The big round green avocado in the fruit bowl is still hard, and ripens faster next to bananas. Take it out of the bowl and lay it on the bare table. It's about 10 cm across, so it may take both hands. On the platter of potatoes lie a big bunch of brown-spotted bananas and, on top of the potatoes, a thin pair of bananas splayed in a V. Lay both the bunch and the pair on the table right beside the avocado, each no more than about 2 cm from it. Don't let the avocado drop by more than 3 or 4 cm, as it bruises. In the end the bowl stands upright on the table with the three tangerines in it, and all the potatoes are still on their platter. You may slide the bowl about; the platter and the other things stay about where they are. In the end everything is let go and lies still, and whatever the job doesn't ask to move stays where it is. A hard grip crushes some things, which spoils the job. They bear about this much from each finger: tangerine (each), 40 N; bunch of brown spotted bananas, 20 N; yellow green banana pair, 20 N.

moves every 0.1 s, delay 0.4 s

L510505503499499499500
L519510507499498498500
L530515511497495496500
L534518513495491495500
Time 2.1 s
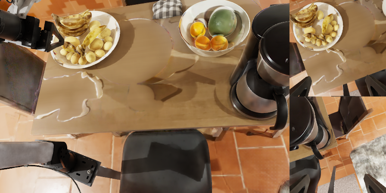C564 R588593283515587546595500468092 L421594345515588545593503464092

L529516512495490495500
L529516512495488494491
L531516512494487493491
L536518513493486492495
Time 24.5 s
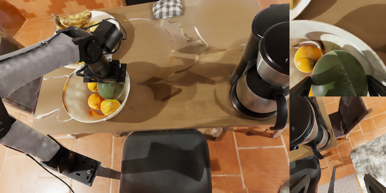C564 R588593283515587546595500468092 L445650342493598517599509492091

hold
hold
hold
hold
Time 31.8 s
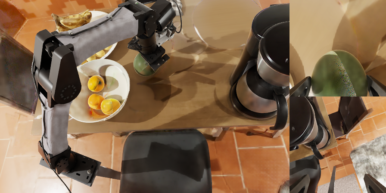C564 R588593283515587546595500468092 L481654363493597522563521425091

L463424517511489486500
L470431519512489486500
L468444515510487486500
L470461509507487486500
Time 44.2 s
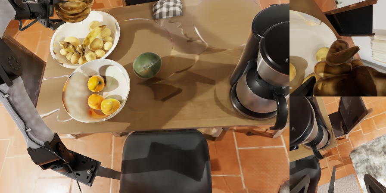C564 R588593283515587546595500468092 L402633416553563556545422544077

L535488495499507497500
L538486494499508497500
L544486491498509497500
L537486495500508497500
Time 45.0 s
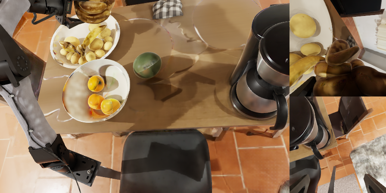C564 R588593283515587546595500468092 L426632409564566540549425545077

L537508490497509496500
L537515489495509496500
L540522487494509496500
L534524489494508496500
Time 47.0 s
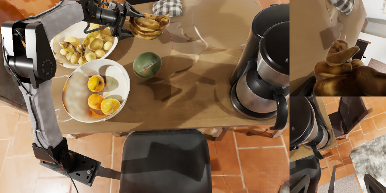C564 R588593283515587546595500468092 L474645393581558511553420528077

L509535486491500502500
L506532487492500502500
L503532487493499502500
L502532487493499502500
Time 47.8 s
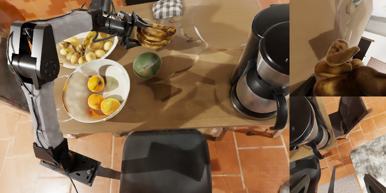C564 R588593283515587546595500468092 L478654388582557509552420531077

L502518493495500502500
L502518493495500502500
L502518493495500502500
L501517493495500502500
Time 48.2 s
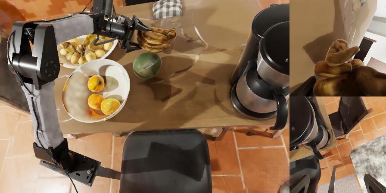C564 R588593283515587546595500468092 L478656387581557509552421532077

L500515495496500502500
L499513497497500501500
L499512498497499501500
L499512498497500501500
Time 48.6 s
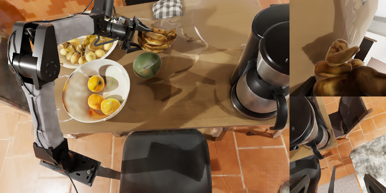C564 R588593283515587546595500468092 L479656386581558508553422532077

L499510499
L500507500
hold
hold
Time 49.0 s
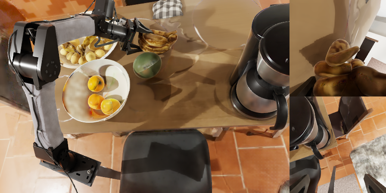C564 R588593283515587546595500468092 L478658385581559507553423534077

hold
L500500500500500500514
L500500500500500500506
L497500501500499501509
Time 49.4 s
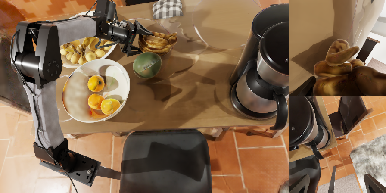C564 R588593283515587546595500468092 L478660385580559506554423535077

L493501502501498503505
L485495502501498503500
L478487501501498503500
L469474501503500505500
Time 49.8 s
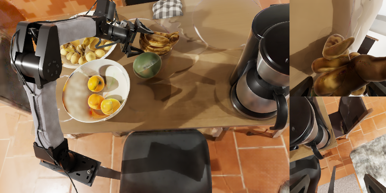C564 R588593283515587546595500468092 L479659384582557505552422535087

L458462505507501507500
L452455510514505511495
L452452512520510515495
L453459511524513519494
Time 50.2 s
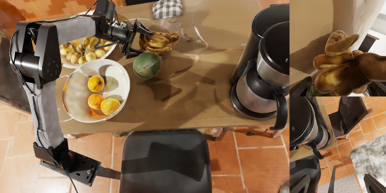C564 R588593283515587546595500468092 L477658381581558500554425539091

L452467511526515521494
L450476509524515524494
L447480509523515525494
L446486509522515526494
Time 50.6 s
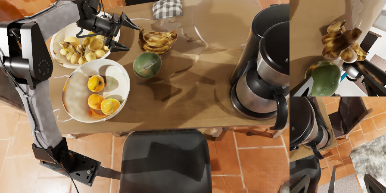C564 R588593283515587546595500468092 L464644382576565497562428532085

L444491508520515527494
L442497508518515527494
L441501508517515528494
L439507508516515528494
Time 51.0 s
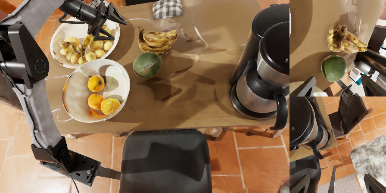C564 R588593283515587546595500468092 L453634383565576500576436508076

L438510507514515529494
L436513507513515529494
L437513508513514527494
L448511505510510523494
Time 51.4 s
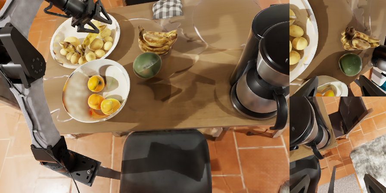C564 R588593283515587546595500468092 L441631386550587506586452486068

L454514501507508520494
L460512499505507518494
L463510499505505517495
L465508498504504515500
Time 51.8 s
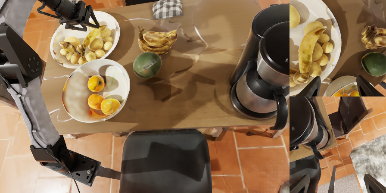C564 R588593283515587546595500468092 L428635389534593512591471469059

L468506497503503514500
L471505496502501512500
L474505496501500511500
L476505496501499510500
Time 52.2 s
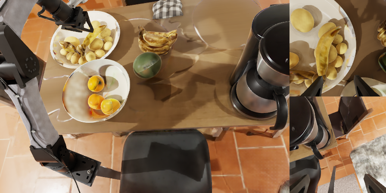C564 R588593283515587546595500468092 L422639391526595515590481461053

L476506497501499509500
L476507496500499509500
L477505495500499509500
L479504494499498508500
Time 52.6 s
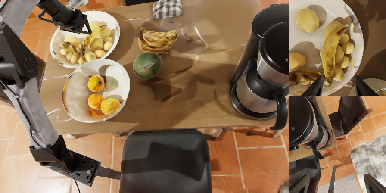C564 R588593283515587546595500468092 L420641392523596517590486458053

L480503493499498508500
L480502494499498508500
L480502494499498508500
L481502494499498508500
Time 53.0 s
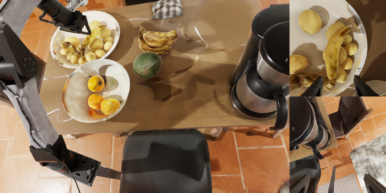C564 R588593283515587546595500468092 L419642393523596518589487457053

L483500495499498507500
L488498496500498505500
L494497498501499503500
L498498498
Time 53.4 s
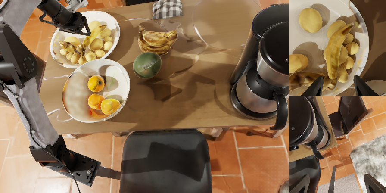C564 R588593283515587546595500468092 L417643392520597517590489457053

hold
hold
L501502501
hold
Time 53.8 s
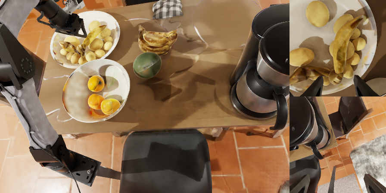C564 R588593283515587546595500468092 L414642391515597517591493459053

hold
hold
hold
L504506501
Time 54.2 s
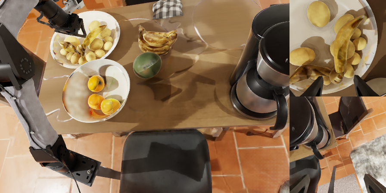C564 R588593283515587546595500468092 L414643391515597518591493459053

L507512503
L509518503499501499500
L509522503
L508526502497500499500
L509530502496500499500
L510531501496500499500
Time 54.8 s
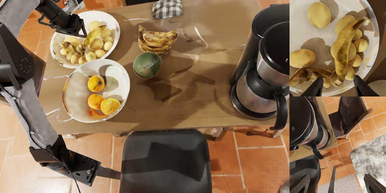C564 R588593283515587546595500468092 L413644393515597520591494458053

L511534500495501499500
L511532498494501499495
L510529498494500499495
L509525498494500499494
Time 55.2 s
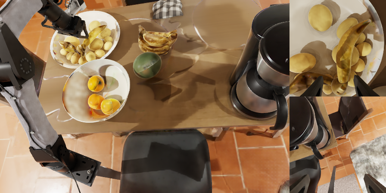C564 R588593283515587546595500468092 L414648395515596523591496458053

L509523497494500499494
L509523497494500499494
L509522497494500500494
L509522498494501500494
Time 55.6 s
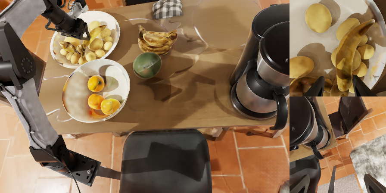C564 R588593283515587546595500468092 L414651395515596522591495458047

L508522498495501500494
L507522498495500500494
L506521498495500500494
L505521498495500500494
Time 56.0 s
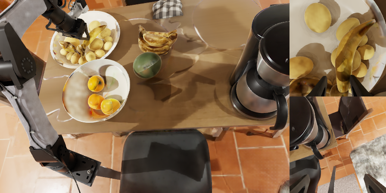C564 R588593283515587546595500468092 L415651395515596522591495458038

L503521498495500500494
L503519498495500500494
L502518498495500500500
L501517499496500500500
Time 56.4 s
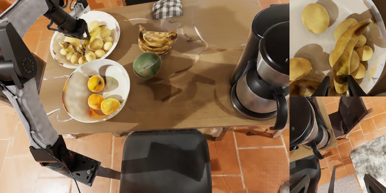C564 R588593283515587546595500468092 L416651395516596522591495458029

L500515499496500500500
L501513500497500500495
L501510500497500500495
L500507500497500501494
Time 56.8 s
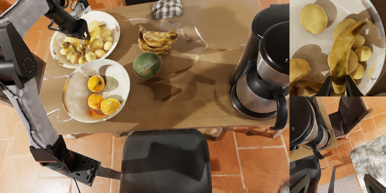C564 R588593283515587546595500468092 L416652395516596521591494458024

L499503500
L498500500497500501494
L498498501498500501495
L499498502499500501494
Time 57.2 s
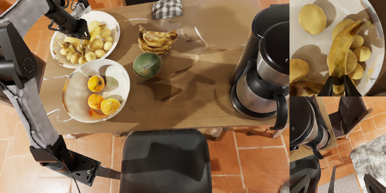C564 R588593283515587546595500468092 L417652395517596521590493458019

L499499502499500501495
L499499502499500501495
L500500503500500500495
L500500503500500500495
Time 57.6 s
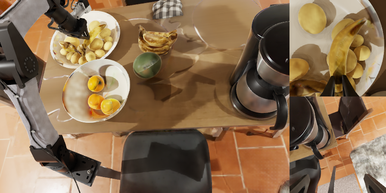C564 R588593283515587546595500468092 L417651395516597520591493458014

L501501501499500500495
L501502501
hold
hold
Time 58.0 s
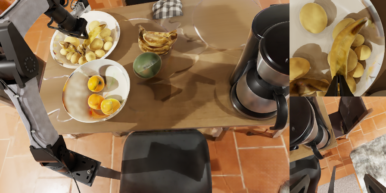C564 R588593283515587546595500468092 L416651395515597520591494458000

L501501500500500499507
hold
hold
hold
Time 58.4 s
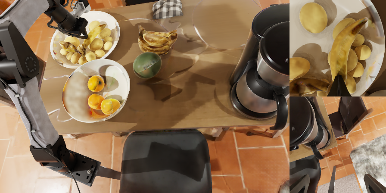C564 R588593283515587546595500468092 L416651395515597519591494458000

L500498500500500500514
L500494500500500500507
L499491499498498497516
L497487499497496494513
L495485501496492488527
L493482502496489484519
L489483503496487482521
L490484502495487482512
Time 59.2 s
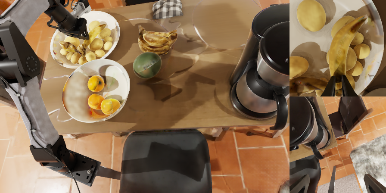C564 R588593283515587546595500468092 L417651393517598514591490459021

L495486502497489484506
L498487503498491486500
L499487503500494491500
L498488504502496494500
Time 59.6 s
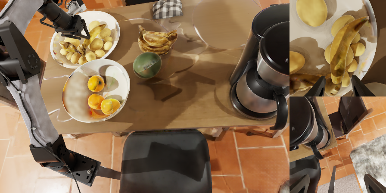C564 R588593283515587546595500468092 L414649393530595509592474471051

L498489503502498497500
L497489502502498498500
L496490502502498498500
L495490502502499499500
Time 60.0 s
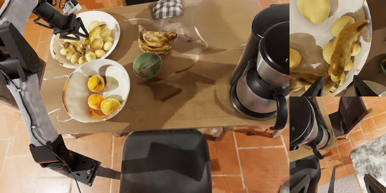C564 R588593283515587546595500468092 L415649393538592507591464478051

L495491502
L497493502
L499496500
L500497500
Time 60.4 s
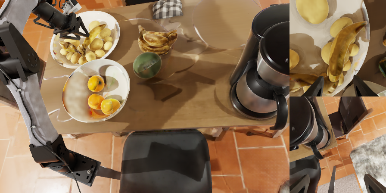C564 R588593283515587546595500468092 L415648393540591508590462479051

L500497500
L500497500
L500498500
hold
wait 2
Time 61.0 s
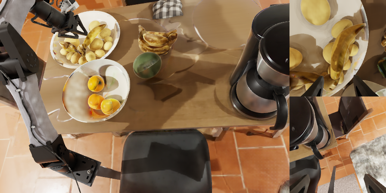C564 R588593283515587546595500468092 L414646394540591509590462480051

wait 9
L503507501
L506514501501499500500
L506515499
L507516495498499499495
L508512498499499499495
L509511498
L510510498
L511508497
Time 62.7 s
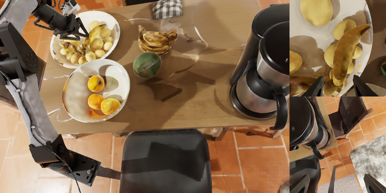C564 R588593283515587546595500468092 L414651394540591510590463479049

L511509496
L512509497
L512510497
L512511497
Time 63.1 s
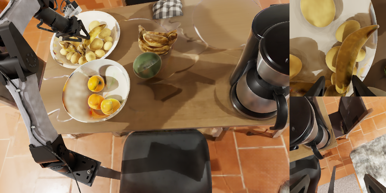C564 R588593283515587546595500468092 L414654395540591511591463480047

L510509496
L509508495
L508506495
L508506496
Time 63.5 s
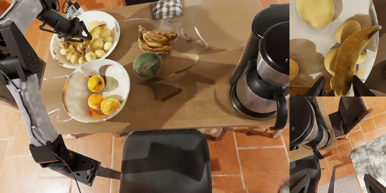C564 R588593283515587546595500468092 L415655396540591511590463479047

L508505496
L507504496
L506503497
L504500499
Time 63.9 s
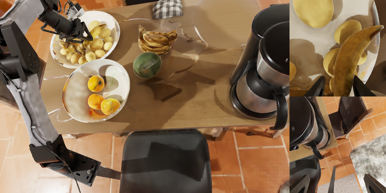C564 R588593283515587546595500468092 L416656395540591511590463480047

hold
hold
hold
hold
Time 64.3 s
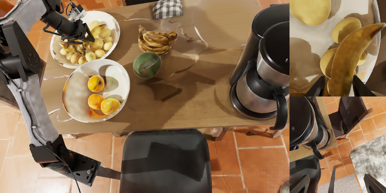C564 R588593283515587546595500468092 L417658394540591509590462480047

hold
L500499500500500500495
L500498500500500500495
L501498500500500500494
L501498500500500500494
L501498500500500500494
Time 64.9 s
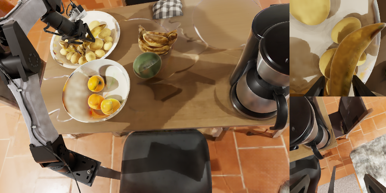C564 R588593283515587546595500468092 L417658394541591509590462481044

L500499500500500500494
L500499500500500500494
L500499500500500500494
L499499500500500501494
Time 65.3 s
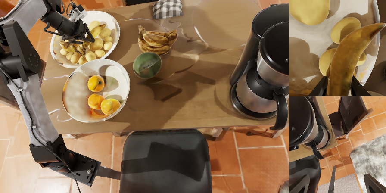C564 R588593283515587546595500468092 L418658394541591509590462480036

L499499500500500501494
L499499501500500501495
L499499501501500501495
L499499502501500501507
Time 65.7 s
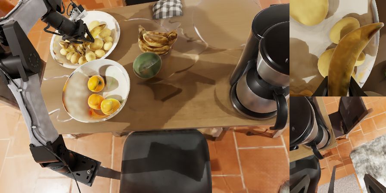C564 R588593283515587546595500468092 L418658394541591509590461480030

hold
hold
hold
hold
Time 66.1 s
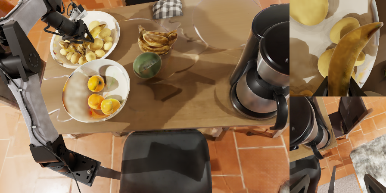C564 R588593283515587546595500468092 L418658394541591509590461480029

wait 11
L500498501
L500496501
L500493502502500499500
L501491503
L501489501
